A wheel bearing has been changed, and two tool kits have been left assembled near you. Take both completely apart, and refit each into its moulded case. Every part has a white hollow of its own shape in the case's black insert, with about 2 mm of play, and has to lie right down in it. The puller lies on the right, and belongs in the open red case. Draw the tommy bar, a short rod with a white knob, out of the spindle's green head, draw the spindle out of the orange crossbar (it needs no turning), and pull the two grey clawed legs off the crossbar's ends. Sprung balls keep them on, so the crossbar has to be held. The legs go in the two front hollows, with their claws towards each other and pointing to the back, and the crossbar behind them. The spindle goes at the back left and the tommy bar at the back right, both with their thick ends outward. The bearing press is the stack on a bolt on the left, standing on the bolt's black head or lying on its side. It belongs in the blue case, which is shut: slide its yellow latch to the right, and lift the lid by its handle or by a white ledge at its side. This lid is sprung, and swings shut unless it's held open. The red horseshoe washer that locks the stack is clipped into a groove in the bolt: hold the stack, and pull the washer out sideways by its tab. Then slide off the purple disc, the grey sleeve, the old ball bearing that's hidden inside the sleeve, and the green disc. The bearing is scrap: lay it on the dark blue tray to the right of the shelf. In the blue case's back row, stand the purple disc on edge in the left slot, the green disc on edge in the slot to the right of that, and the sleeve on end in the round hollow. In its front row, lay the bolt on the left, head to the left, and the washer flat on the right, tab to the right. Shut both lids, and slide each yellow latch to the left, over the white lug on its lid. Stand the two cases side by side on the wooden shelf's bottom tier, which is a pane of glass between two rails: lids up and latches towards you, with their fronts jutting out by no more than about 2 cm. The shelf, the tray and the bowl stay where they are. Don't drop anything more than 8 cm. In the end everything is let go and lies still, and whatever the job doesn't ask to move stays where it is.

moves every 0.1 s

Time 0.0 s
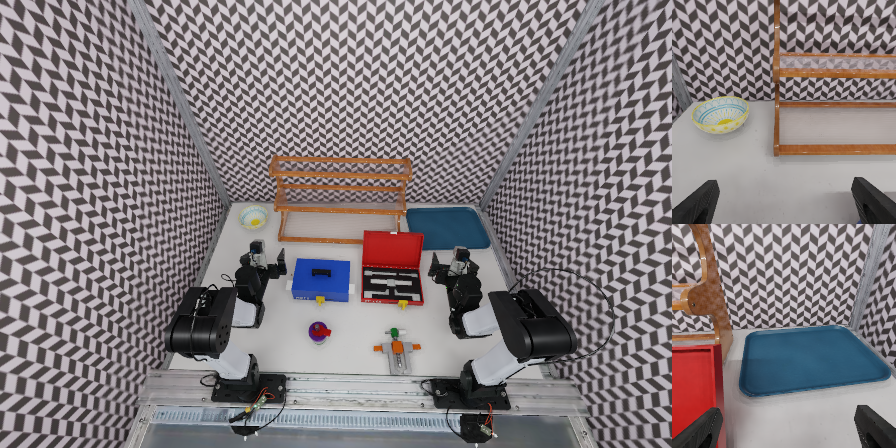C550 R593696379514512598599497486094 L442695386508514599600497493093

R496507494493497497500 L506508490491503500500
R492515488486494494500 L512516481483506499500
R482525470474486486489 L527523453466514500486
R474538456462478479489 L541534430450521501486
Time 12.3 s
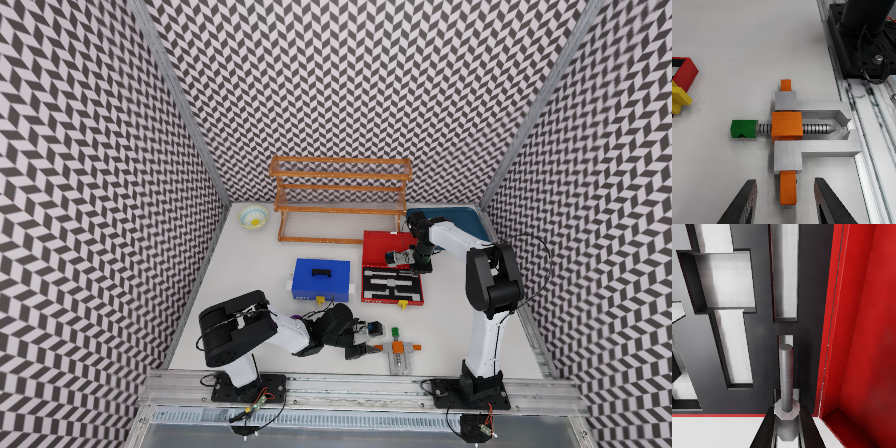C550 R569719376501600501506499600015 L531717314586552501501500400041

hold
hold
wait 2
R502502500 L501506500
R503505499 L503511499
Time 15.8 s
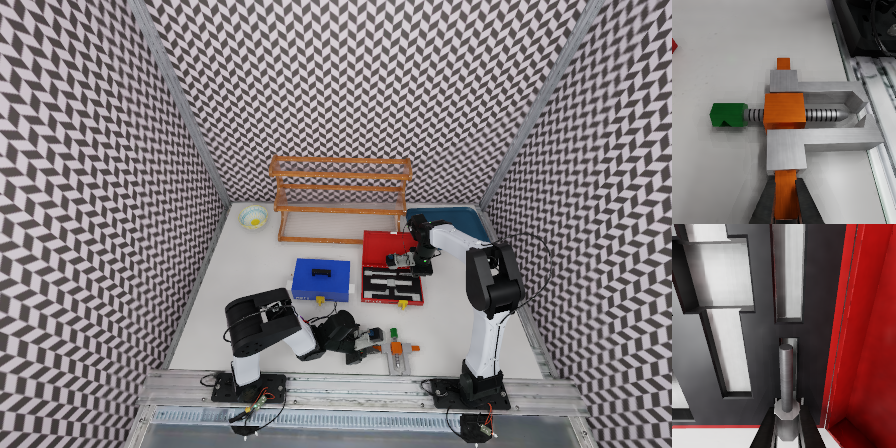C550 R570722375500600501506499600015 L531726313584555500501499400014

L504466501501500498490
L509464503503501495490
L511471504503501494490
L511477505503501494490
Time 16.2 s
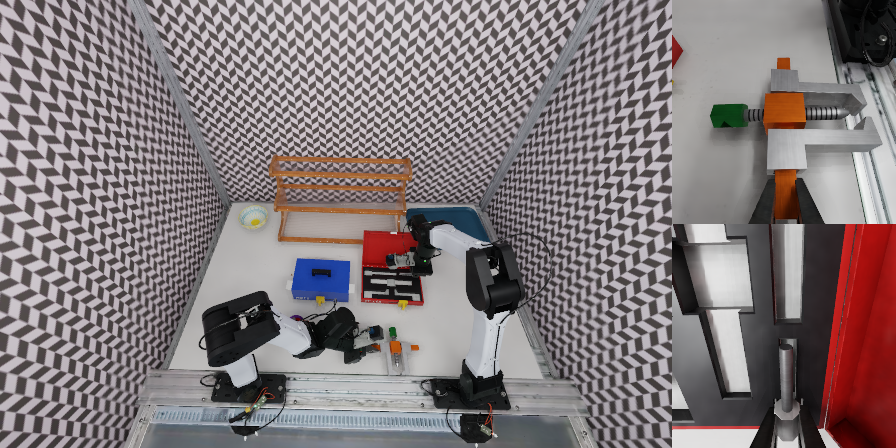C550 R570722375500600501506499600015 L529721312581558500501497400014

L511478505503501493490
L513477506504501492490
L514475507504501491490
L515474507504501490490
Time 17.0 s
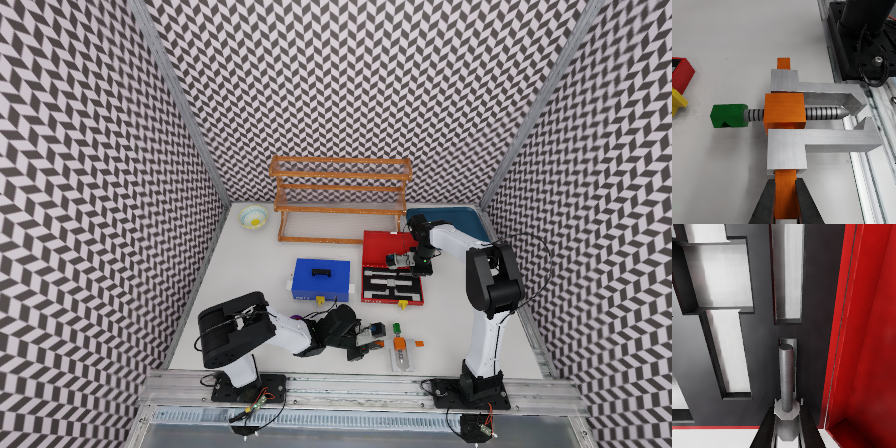C550 R570722375500600501506499600015 L532716313585553501501500400014

L502497500
hold
hold
hold
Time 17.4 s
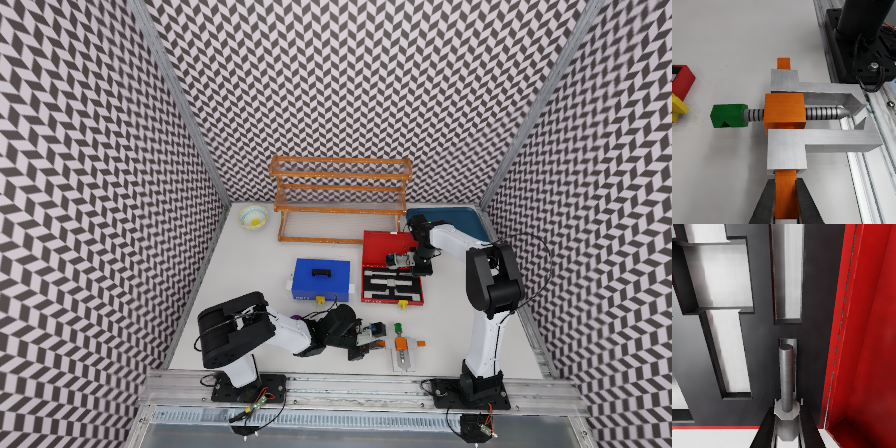C550 R570722375500600501506499600015 L533715313586552500500500400013

hold
hold
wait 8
R499500500500500500514
R499500500500500500508
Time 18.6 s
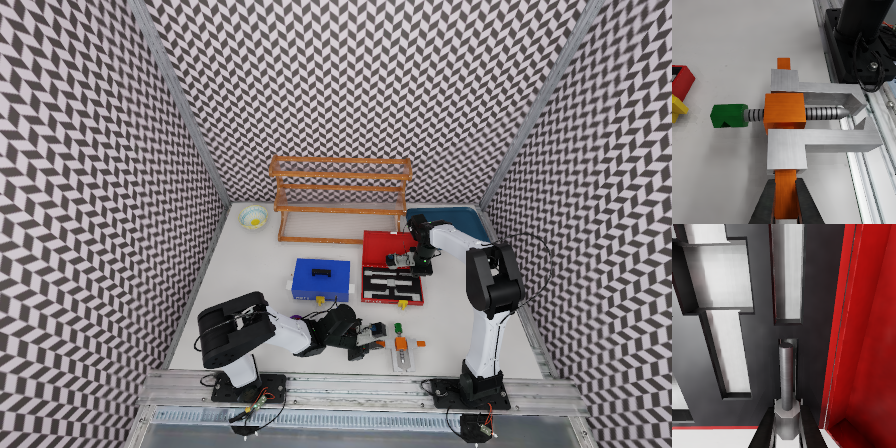C550 R570722376500600502506498600021 L533715313586552500500500400014

R500500500500500500506
hold
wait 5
R500491500
R500482500
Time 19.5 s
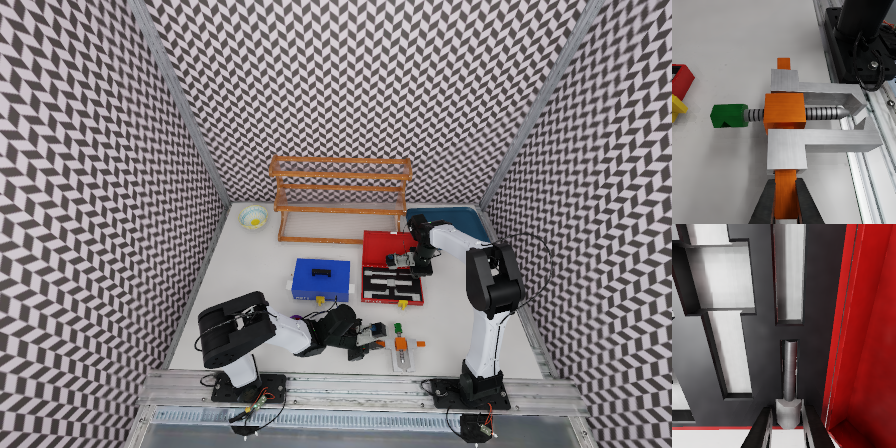C550 R570722375500600501506499600023 L533715313585552500500500400014

R498473495501505500500
R495466492503511500500
R489470476505528502504
R483479461506543504500
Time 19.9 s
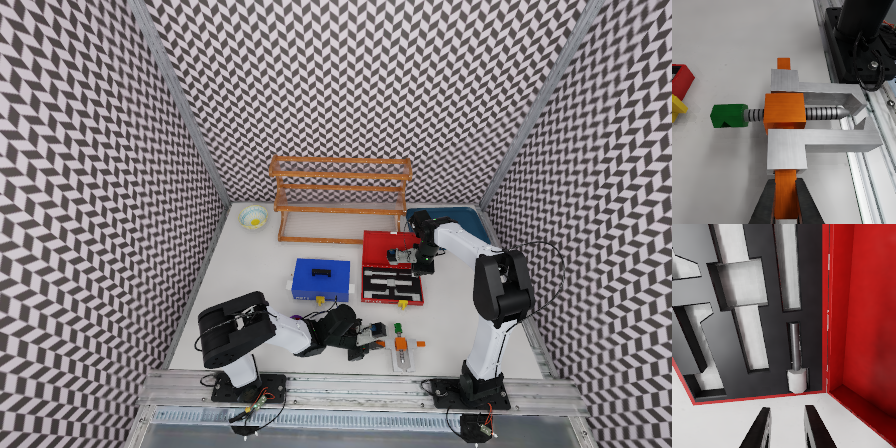C550 R569714373499600504515496599024 L533715313585552500500500400014

R478488446505554506507
R475490447506560509505
R474490452506564512508
R473489454506566514505
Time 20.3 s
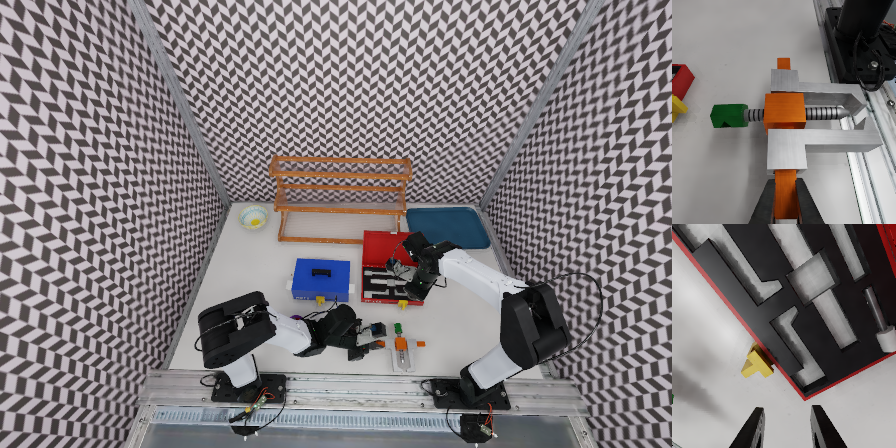C550 R560709349495599509565496575035 L533715313585552500500500400014

R473489455504566517507
R472490454502566519505
R475490457500563520507
R476491460498561520500
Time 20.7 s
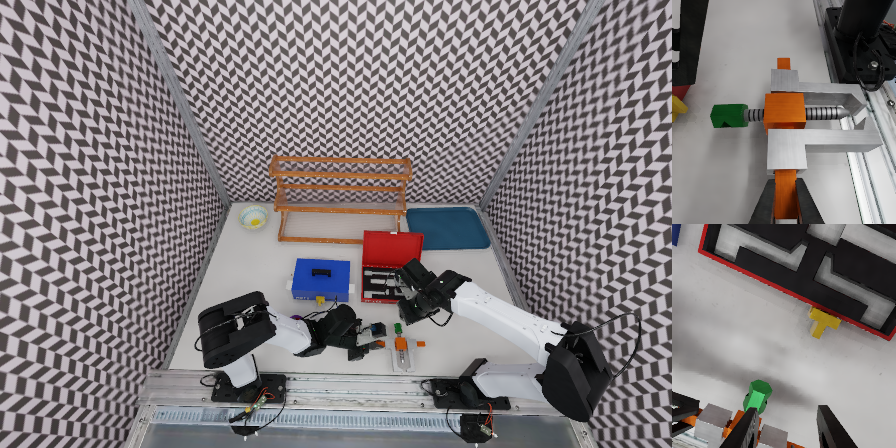C550 R552706330486598516595509530043 L533715313585552500500500400014

R481493474498545515500
R486496485499530510500
R493498498501519505500
R498500504502512502500
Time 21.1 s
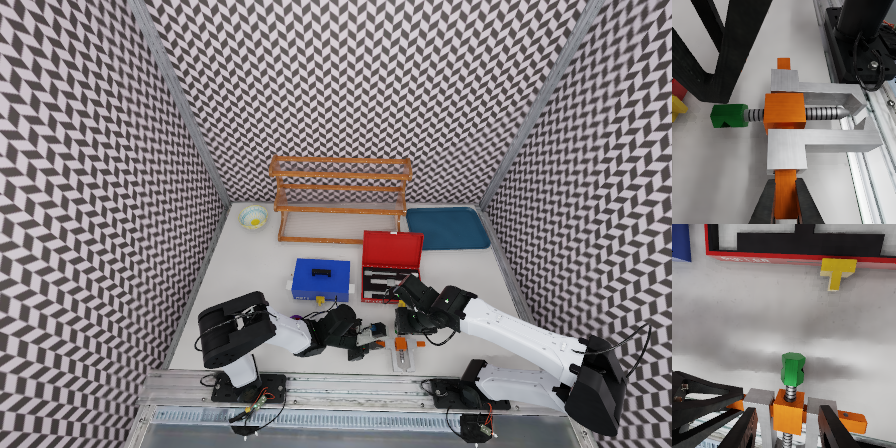C550 R547705322481597517598519504044 L533715313585552500500500400014

R498499507503507501500
R498499509504505500500
R498499508504503500500
R498499508504502500500
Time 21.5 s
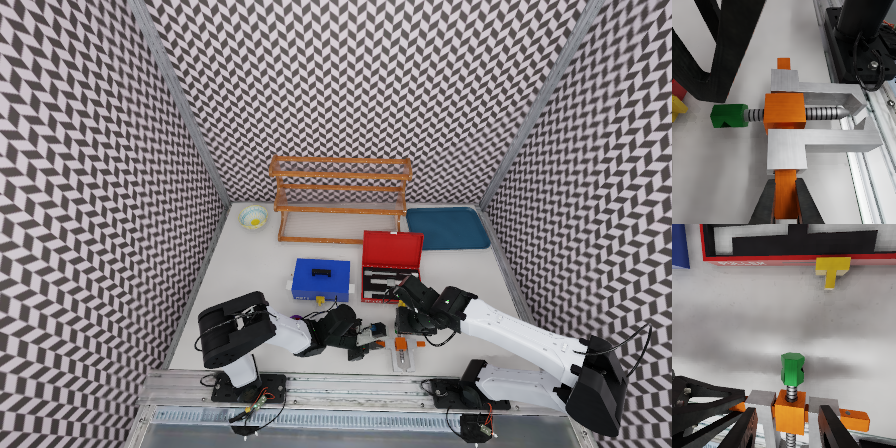C550 R547704323481596519598520499044 L533715313585552500500500400014

R498500507503502500500
R498500505
R499500503
hold
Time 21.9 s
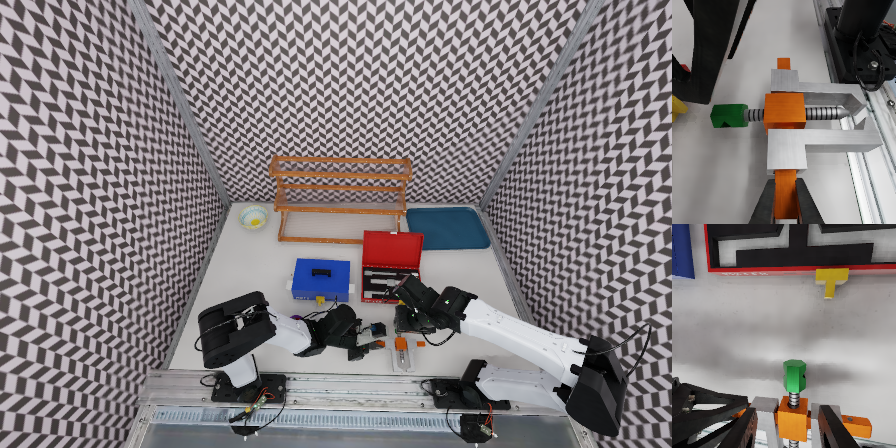C550 R547704324481596521598520498044 L533715313585552500500500400014

hold
hold
hold
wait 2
R499508500
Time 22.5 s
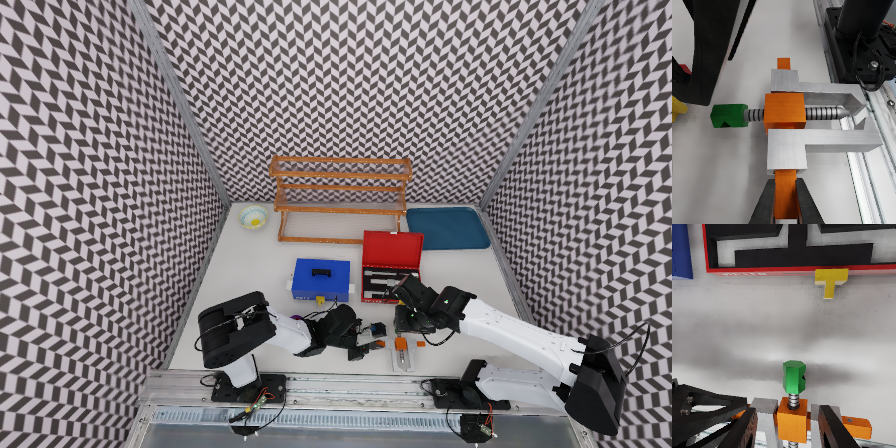C550 R547704324481596521598520498044 L533715313585552500500500400014

R498515500499499499500
R497523500499499499506
R497525499498499499506
R496521501
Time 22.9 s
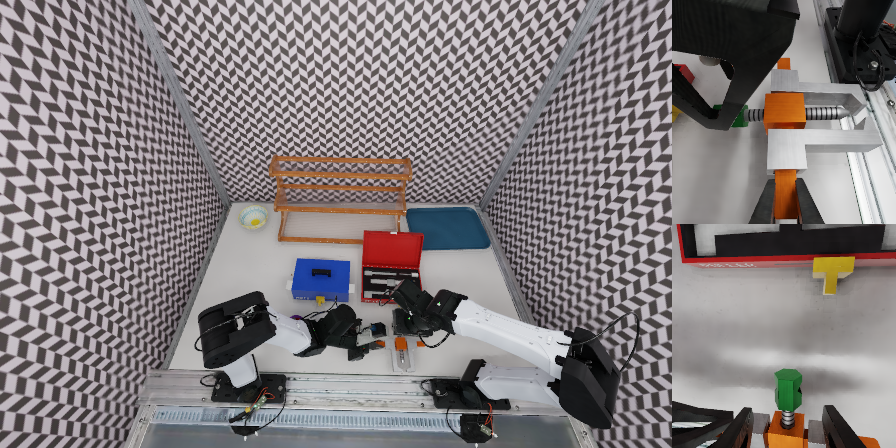C550 R547711324484597519599517498050 L533715313585552500500500400014

R495517502501499502500
R495514502501499503500
R496513501
R497508501
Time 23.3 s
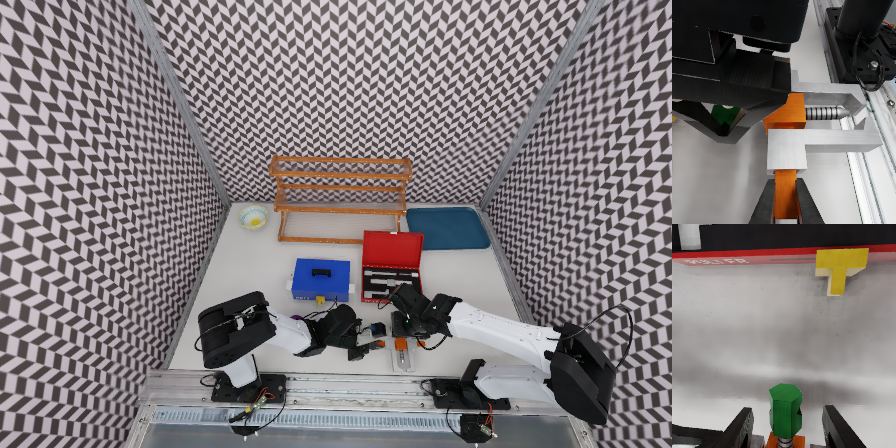C550 R547716324483597520598518498050 L533715313585552500500500400014

R497504501
R498502500
R499502499
R500502498
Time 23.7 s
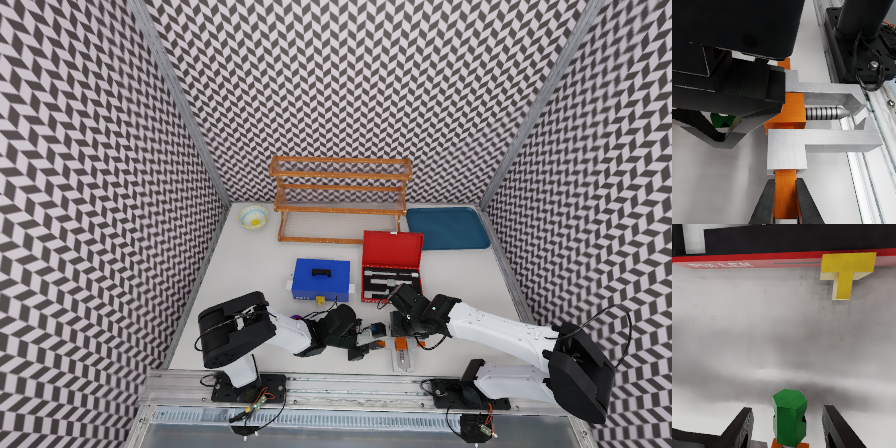C550 R546716325482596521598519498050 L533715313585552500500500400014

R500502498
R500502498
R500501498
hold
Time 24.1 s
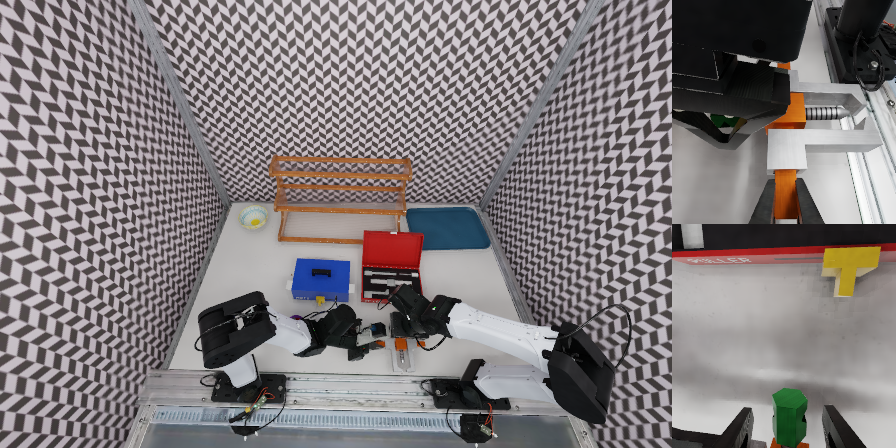C550 R546717324481596520598519499050 L533715313585552500500500400014

hold
hold
hold
R500500500500500499461
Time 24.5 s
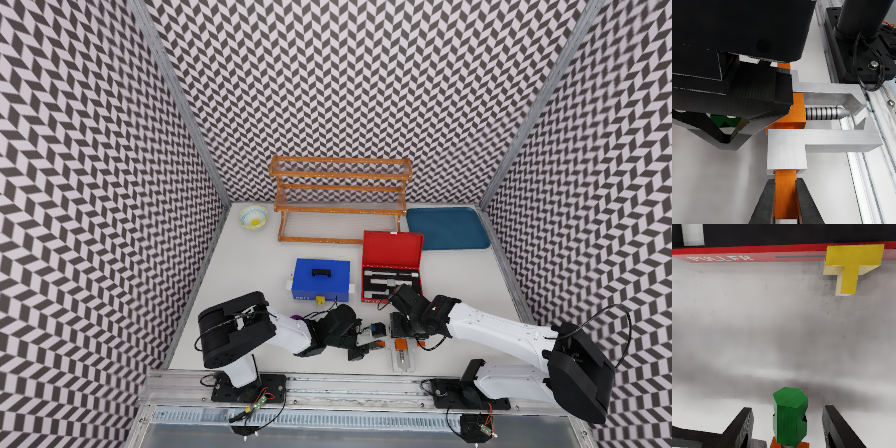C550 R546717324481596519598519499041 L533715313585552500500500400014

R500500500500500499461
R500500500500500500479
R501499501500501500490
R500499501500501500490
R500499500500500500490
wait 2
R500499506
R500499512
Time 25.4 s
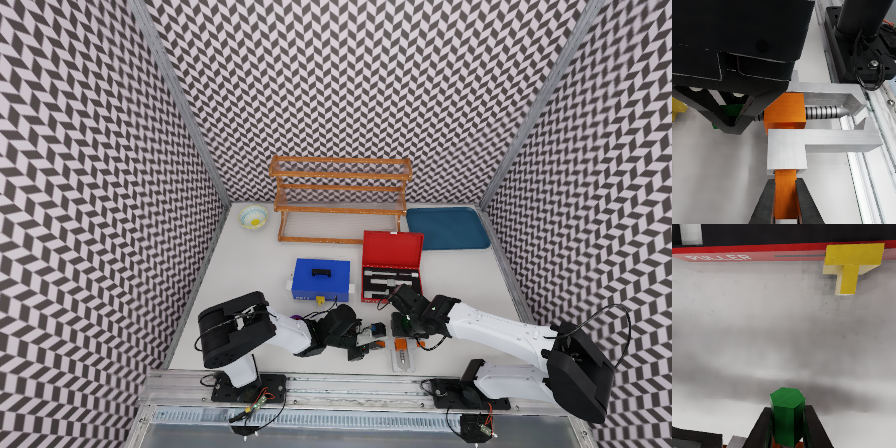C550 R546717324481596519598519499022 L532716313585552500500500400014

R499498521
R498497528
R499497533 L500499496
R500497535 L501500492501504500490
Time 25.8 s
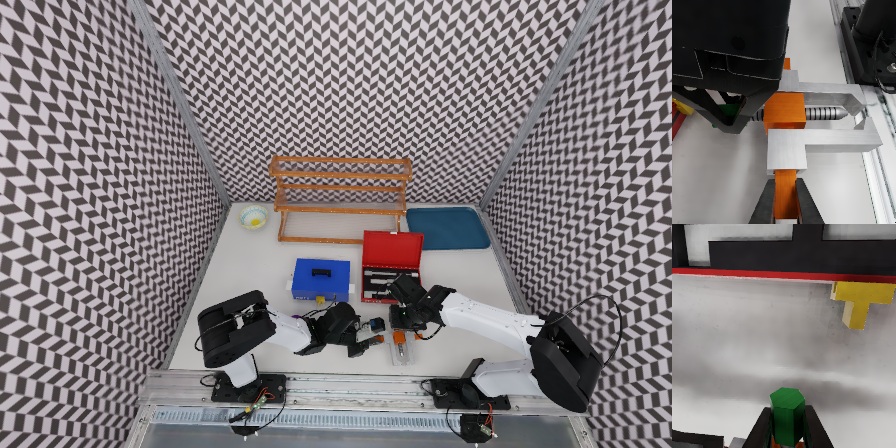C550 R545717329480597515598520501022 L532716317585553505506500400014

R501496539504503499490 L502500488500506499490
R502495545506504499490 L502499485499507499490
R504494545508505498490 L503498482499509498490
R505494546510507498490 L503498479498510498490
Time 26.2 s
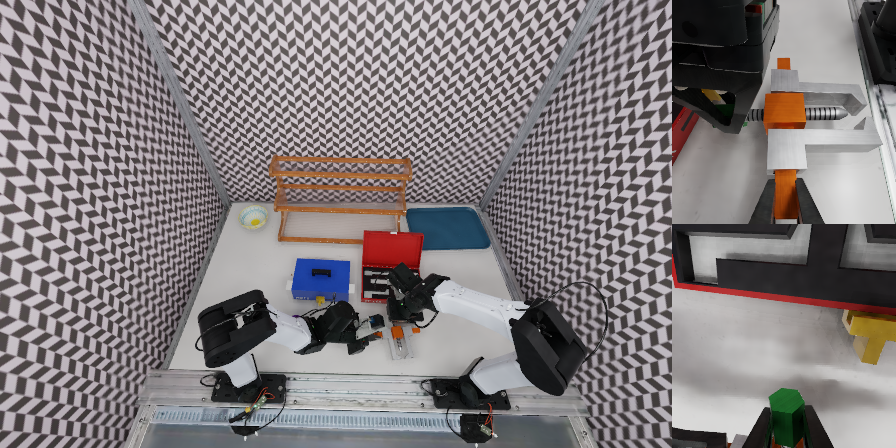C550 R543718333478597507598522505022 L531716320583554512512503401014

R506493541511508498490 L504497475498512498490
R507494539512509497490 L505497473497513498490
R507487540513508497490 L505497472497514497490
R506482543514507497490 L505498471497514498490
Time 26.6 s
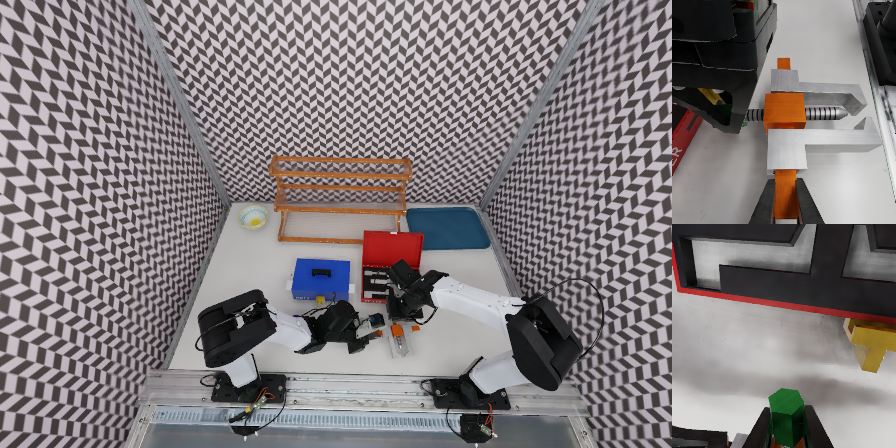C550 R544717334478597505597522505022 L532716321583553513513503401014

R501482551515495495490 L504498471497514498490
R496484558517483495490 L503500470496514499490
R488488567520466494490 L502503468496515499490
R483491568520453494490 L501503467496515500490
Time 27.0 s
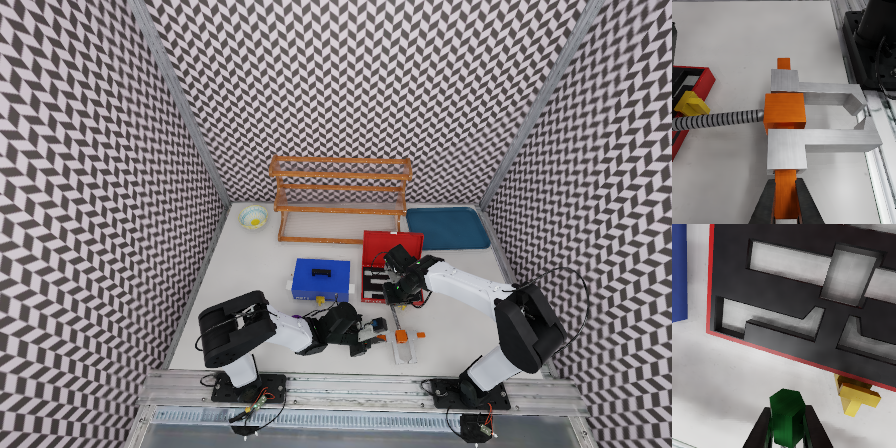C550 R542714348480597511596517524021 L534714315586551504503502400014

R481497553515444492490 L496504485497506501490
R480501543510440492490 L493505500
R481501538508439493490 L494504506499496502490
R482500536506439494490 L497501507500496501490
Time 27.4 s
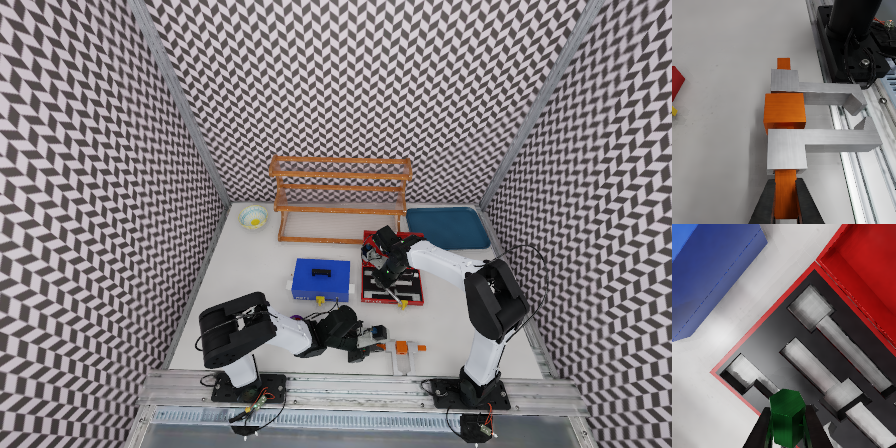C550 R536714363482598512574506567021 L533716311585552497497500400014

R481501532504439495490 L499499507500496500490
R481502529503440496490 L499498507500496499490
R484503522502449498490 L499499506500497500490
R487505516500458499490 L500499505
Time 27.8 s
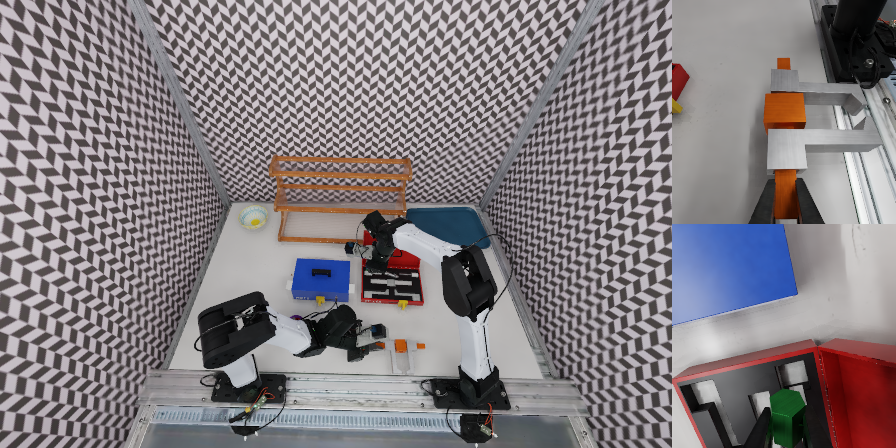C550 R529715377482598508524497597021 L532716312585553499499500400014

R493510506498473500490 L501499503
R496514500497485500490 L501499502
R499512495496493501490
R498508495497496501490
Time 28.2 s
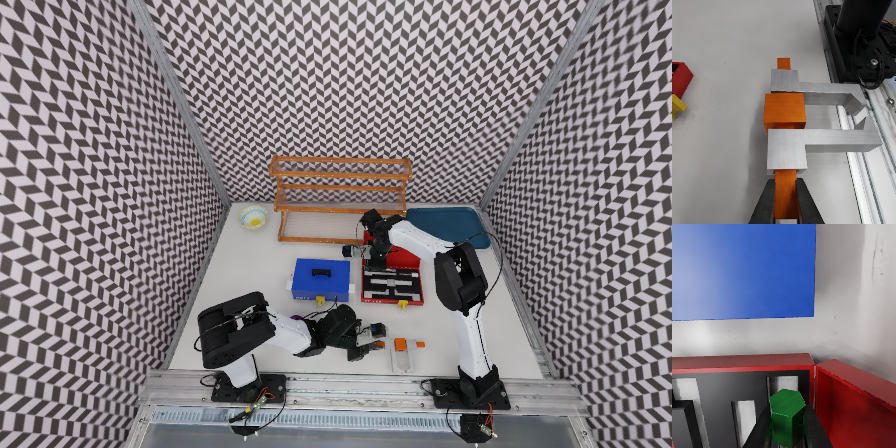C550 R529717379482598505507496600021 L532716313585553500500500400014

R498506495497498502490
R498506496497499502490
R498506496497499502490
R498505496497499502490
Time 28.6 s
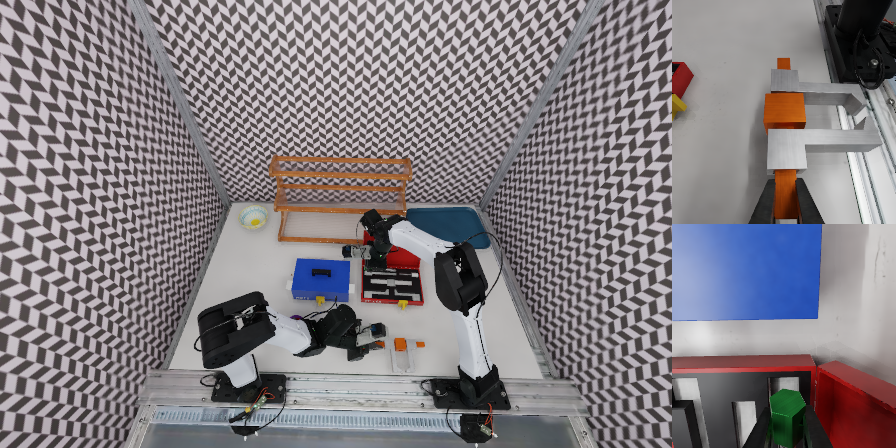C550 R528717379481598504506497600021 L532716313585553500500500400014

R499505496497499501490
R500505497
R500503498
R501501499
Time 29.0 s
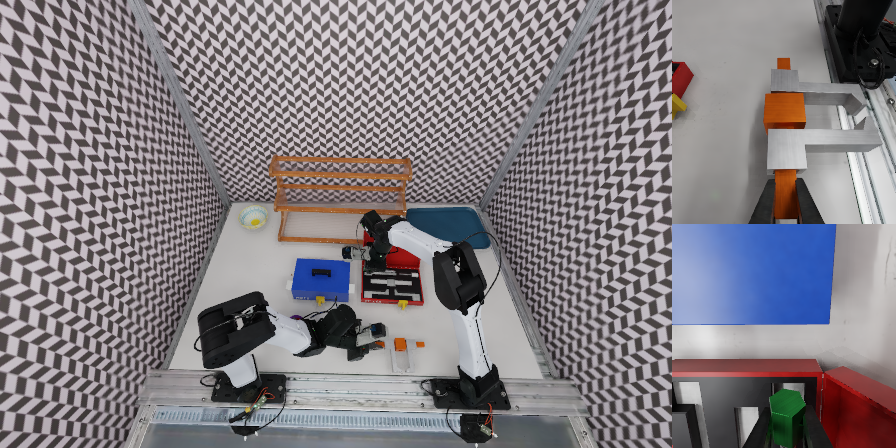C550 R528719378480598502506499600021 L532716313585553500500500400014

hold
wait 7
R502503500 L500494501500499500490
R504506500501501500490 L499489502
R504506500 L498487506500496499490
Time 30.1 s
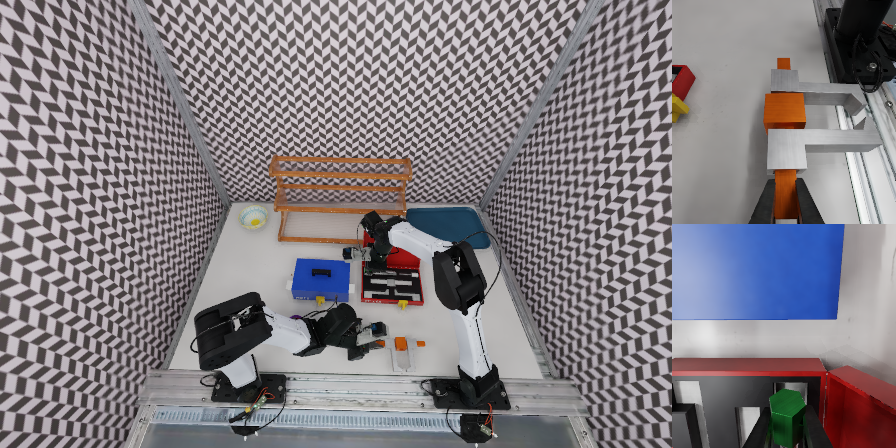C550 R529720378481598501506500600021 L533713313585552500500500400014

R502503501 L497489509500494499490
R500498503 L497508512500492499490
R499498502 L497523513500491499490
R499498502 L497535512500492499490
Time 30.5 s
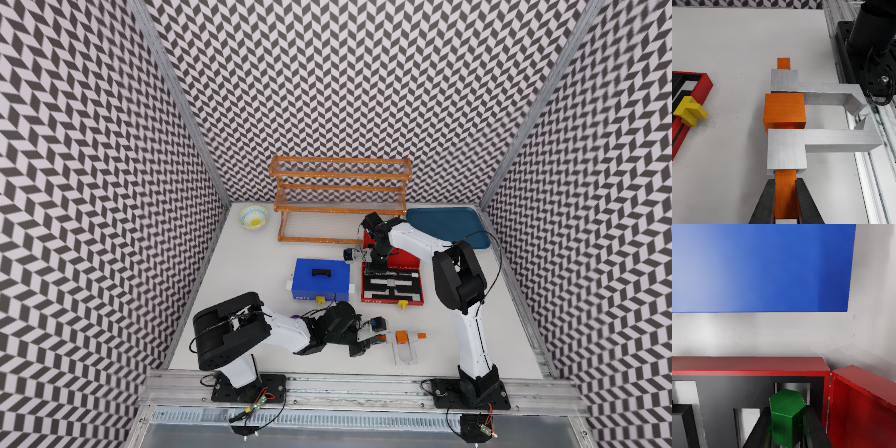C550 R529721378481598501506500600021 L533714317586550505506500400014

R499498502 L495541508500493499490
R500497502 L493535504500495500490
R500497501 L494525502500496500490
R500497501 L496511502501497498490
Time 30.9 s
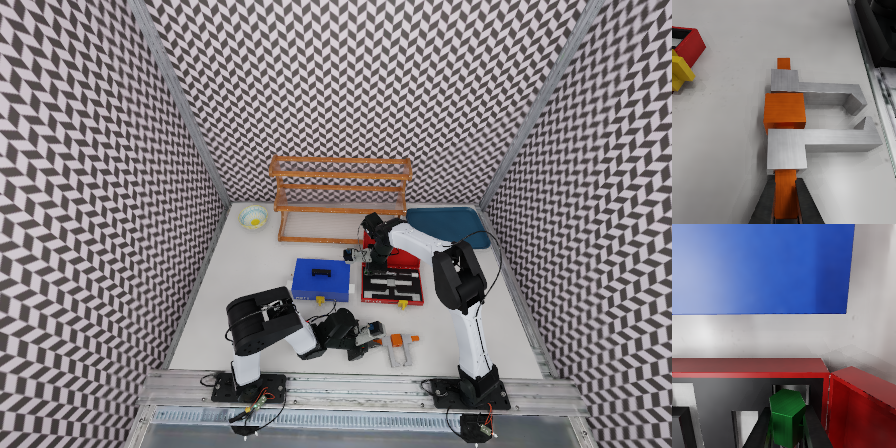C550 R529721378481598502506499600021 L532725318585553508510499400014

R500496501 L497506501501498498490
R500496500 L495506500
R500496500 L493508499
R500496500 L492509498
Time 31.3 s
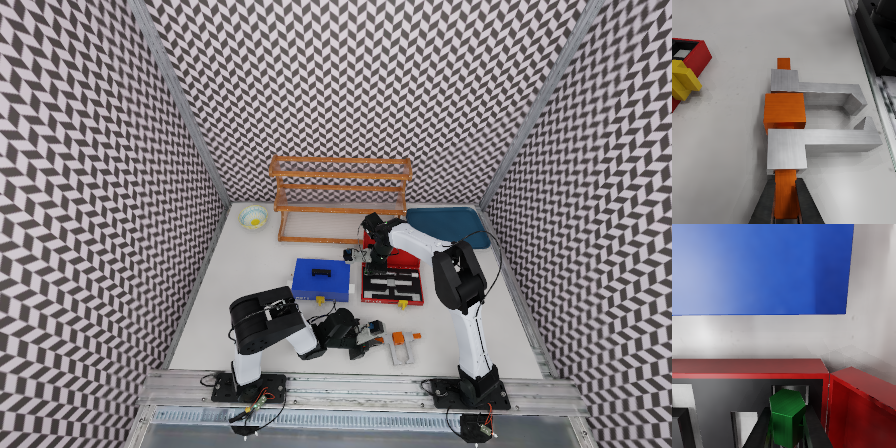C550 R529721378481598502506499600021 L533724318586550509510500401014

R500496500 L492510498
R500496500 L493510498
R500497500 L496506499
R500498500 L498502500
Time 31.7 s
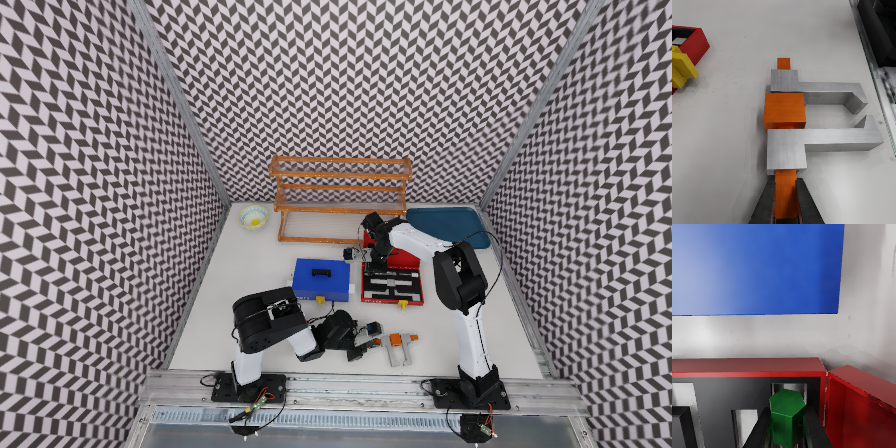C550 R529720378480598502507499600021 L531726318585551509511499401014

L498502500
L499502500
L499502500
L499502500
L499502499
L499502499
L499502499
L499502499
L499502499
L499502499
L499502499
L499502499
hold
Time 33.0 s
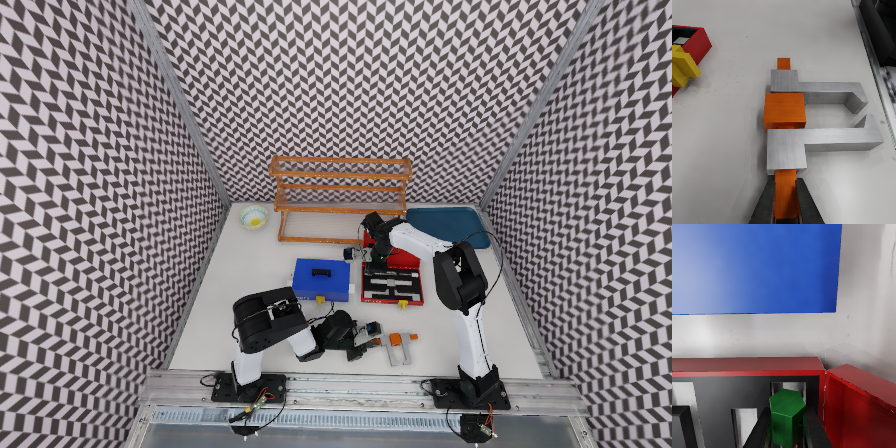C550 R529720378480598503507499600021 L531726318585551510512500401014

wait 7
R499500500
R497500499
R497503499
R498506500
R499506500
R499506500
R499505500
R499505500
R499505500
R499505500
R499505500
R499504500
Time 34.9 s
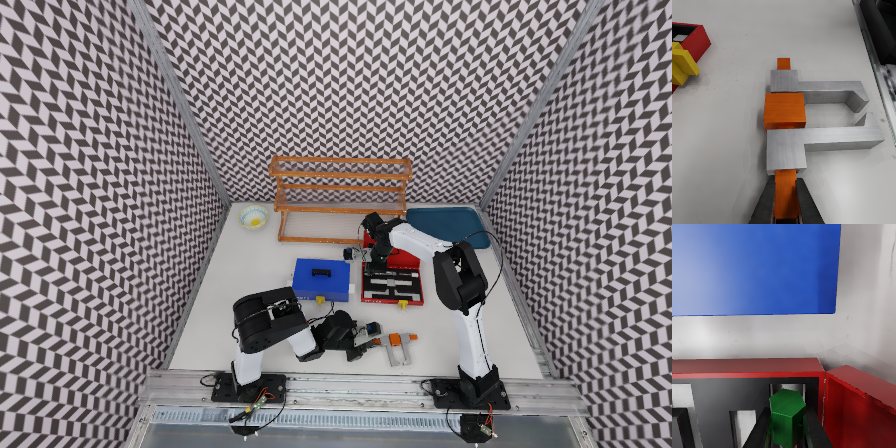C550 R529721379480598503507498600021 L531726318585552510512500401014

R499504499
R500504499
R500504499
R500503499
R500503499
R500503499
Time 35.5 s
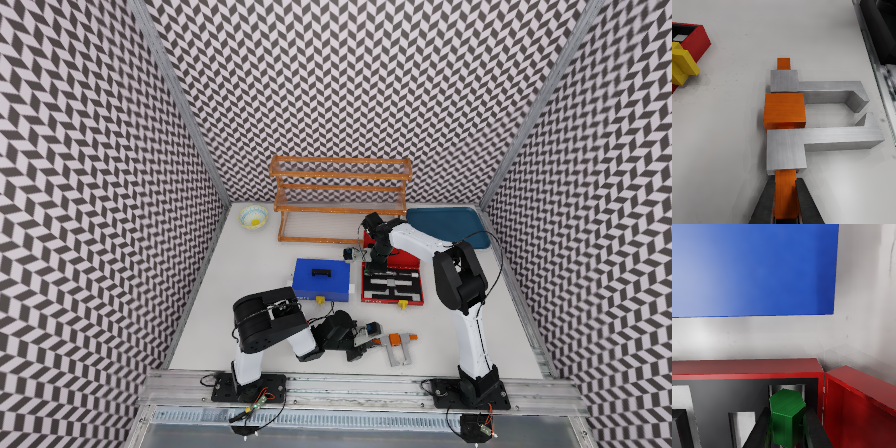C550 R529721379480598503507498600021 L531726318585552510512500401014

R500503499
R500502499
hold
hold
hold
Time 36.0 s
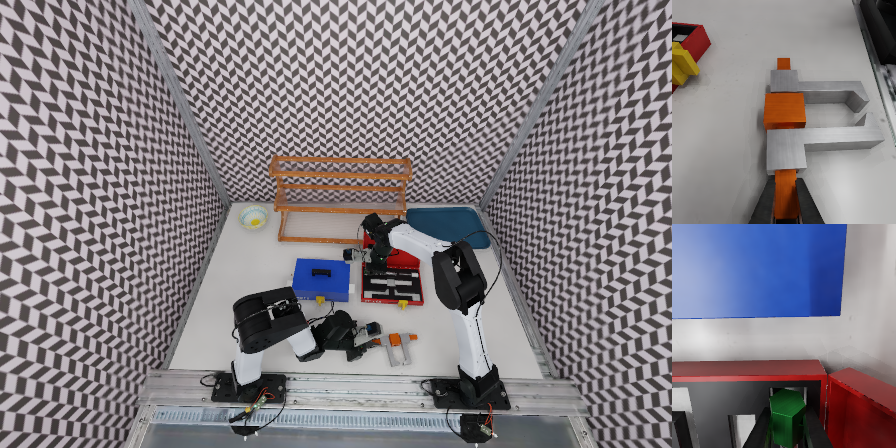C550 R529722378481598503507499600021 L531726318585552510512500401014

R500500500500499499514
R500500500500499500508
R500500500500500500505
hold
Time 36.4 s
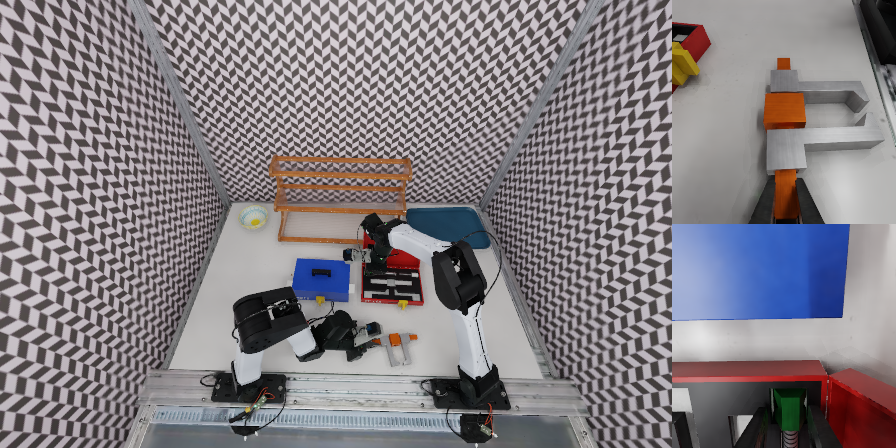C550 R529722378481598503507499600029 L531726318585552510512500401014

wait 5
R501492500
R501484500
R504474496
R506465493501499501500
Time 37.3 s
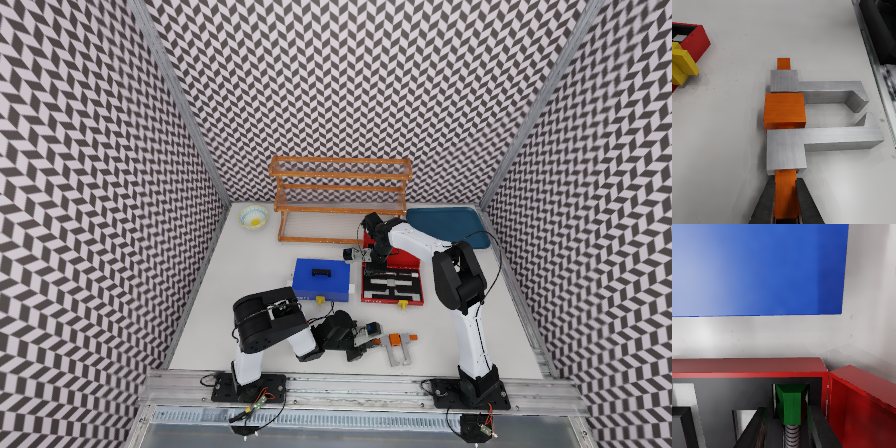C550 R529720378482598501507500600029 L531726318585552510512499401014

R514465476500497503504
R520464462501496506500
R528470443501494509508
R528477437501492511506
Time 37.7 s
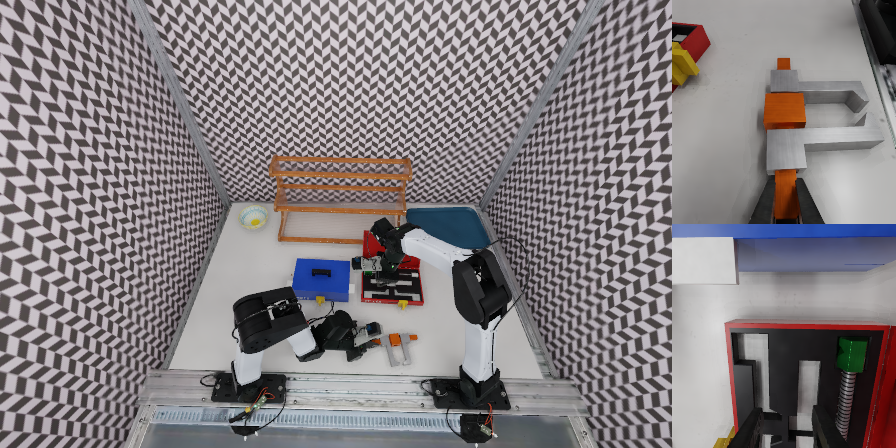C550 R537714362481598497503504600037 L531726318585552510512499401014

R528485437502491513509
R526489439503491515506
R525494439503491515508
R523496439503491515506
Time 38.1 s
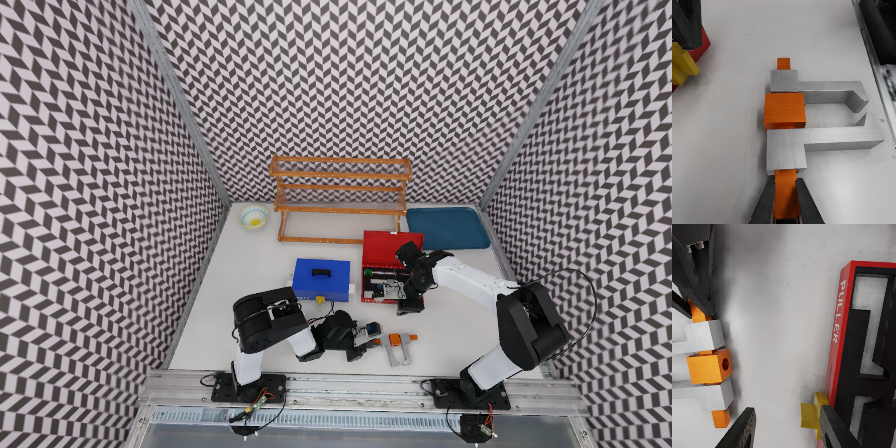C550 R549714338472596494497505600047 L531726318585552510512499401014

R519499447504491515507
R516502452504492514500
R509502467503493511500
R504501478503494509500
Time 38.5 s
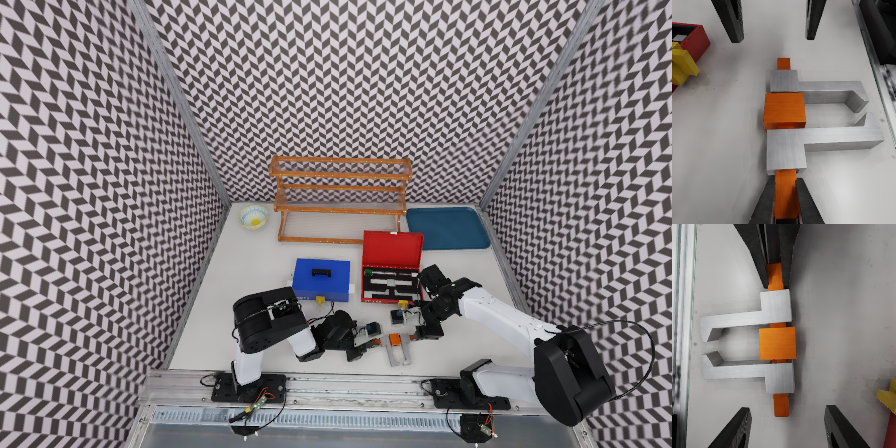C550 R555716323465593494491503600052 L531726318585552510512499401014

R499498491502496507500
R498497496502497506500
R496495499502498505500
R496495499502499504500
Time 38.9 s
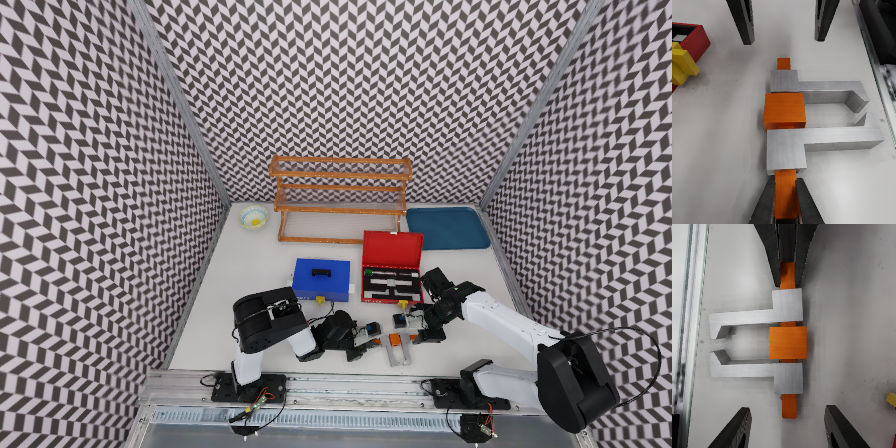C550 R556716321462592494488502599052 L531726318585552510512499401014

R496496499501499504500
R496496499501499504500
R497497499501499503500
R498498499
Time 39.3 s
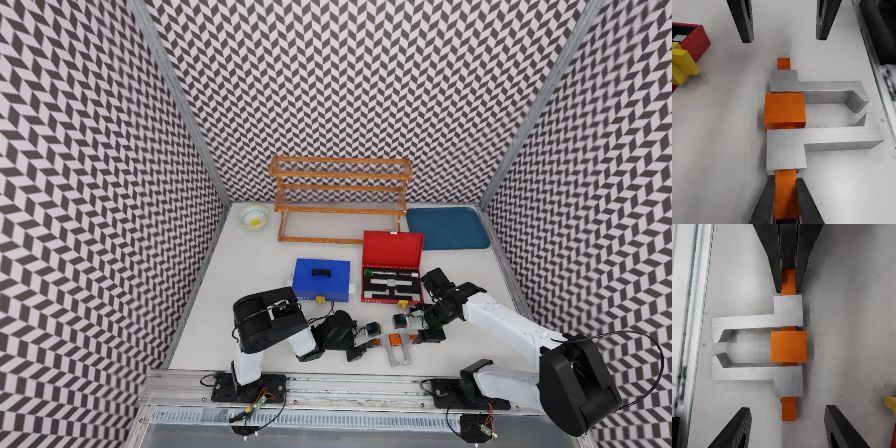C550 R555715321460591494487501599052 L531726318585552510512499401014

hold
hold
hold
hold
R500507501
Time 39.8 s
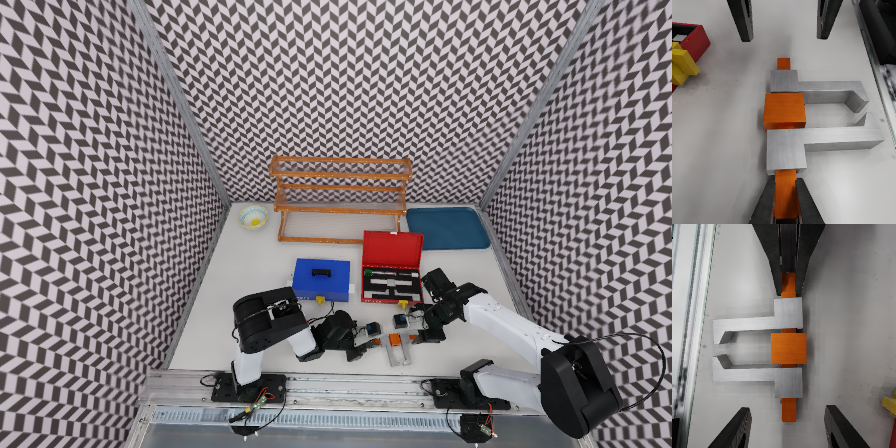C550 R555715321459591495487500599052 L531726318585552510512499401014

R500514502500501500500
R500520502499501500500
R500522503
R498519505
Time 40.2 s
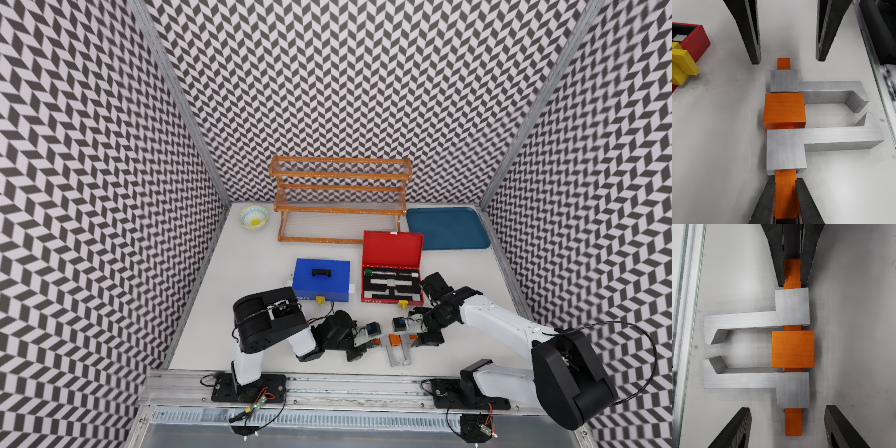C550 R555721320460591493488502599053 L531726318585552510512499401014

R497516506
R497513505
R497512503
R498508502
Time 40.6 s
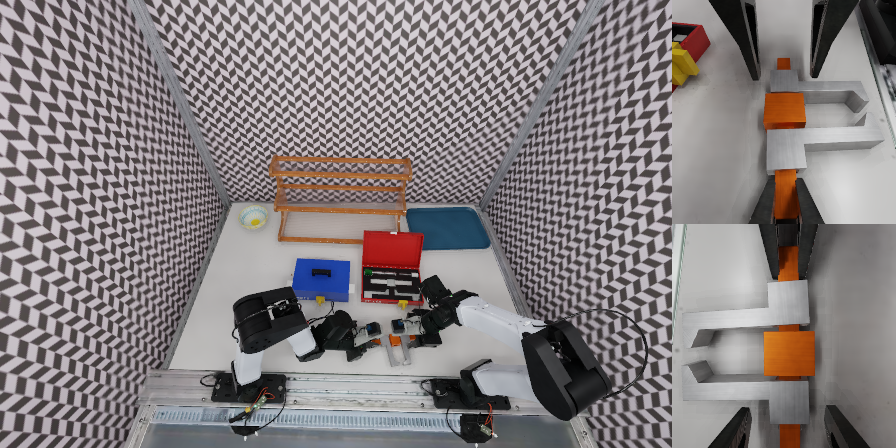C550 R555725321459591494488501599053 L531726318585552510512499401014

R498505502
R499502502
R499502501
R500502499
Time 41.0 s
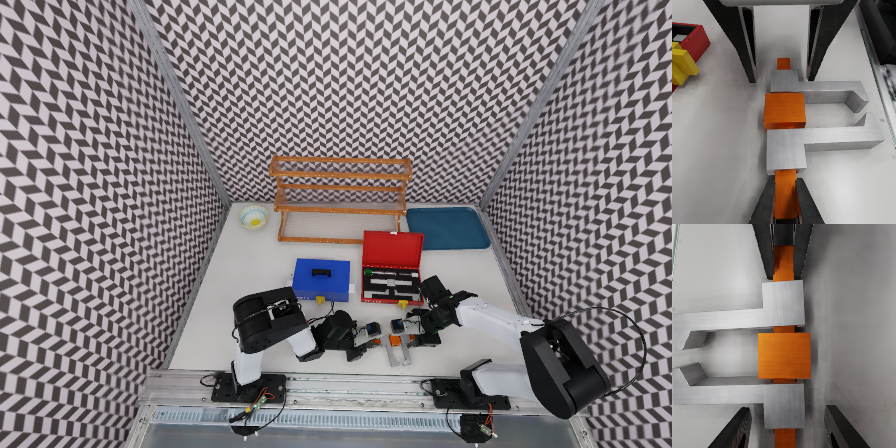C550 R555726322459591495488500599053 L531726318585552510512499401014

R500502499
hold
hold
hold
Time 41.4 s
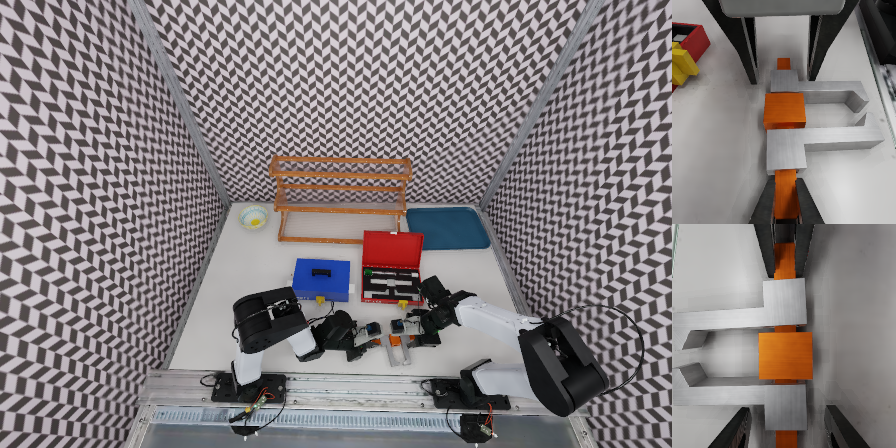C550 R555726321459591495488500599053 L531726318585552510512499401014

hold
hold
R500500500499500500462
R500500500499500500462
R500500500500500500479
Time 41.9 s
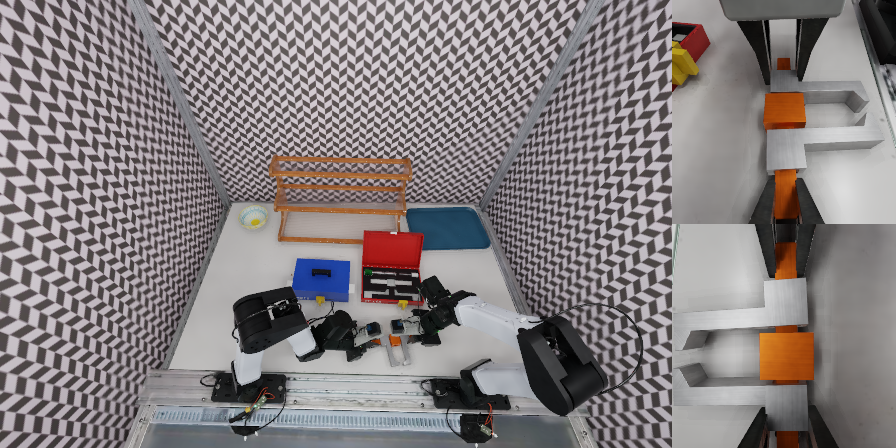C550 R555726321459591494488501599026 L531727318585552510512499401014

R499499501500500500489
R499499501500500500489
R500499501500500500489
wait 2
R506499502
R512499503
R521498505501499501490
